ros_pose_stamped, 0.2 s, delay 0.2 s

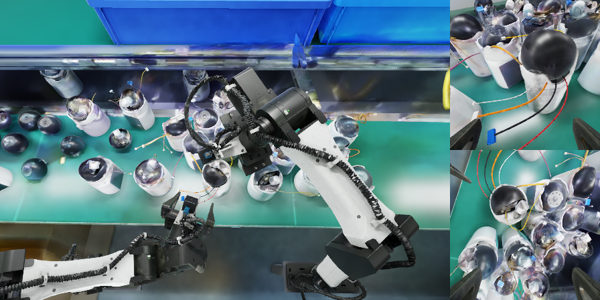R 293 -60 263, 19 27 -94, 86 42 29, 94. L 191 54 108, 88 -24 -40, -30 -95 -10, 94. Camera 43 -33 825, 39 1 -92, 1 -100 0
right_pose: {position: {x: 0.2934, y: -0.0598, z: 0.2633}, orientation: {x: 0.512, y: 0.842, z: 0.166, w: 0.009}}
right_gripper: {position: 0.0940}
left_pose: {position: {x: 0.1906, y: 0.0537, z: 0.1083}, orientation: {x: 0.823, y: -0.153, z: 0.546, w: 0.043}}
left_gripper: {position: 0.0940}

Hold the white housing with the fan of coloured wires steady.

right_pose: {position: {x: 0.2831, y: -0.0192, z: 0.2289}, orientation: {x: 0.357, y: 0.927, z: 0.115, w: 0.010}}
left_pose: {position: {x: 0.1902, y: 0.0280, z: 0.0716}, orientation: {x: 0.775, y: -0.110, z: 0.617, w: 0.077}}
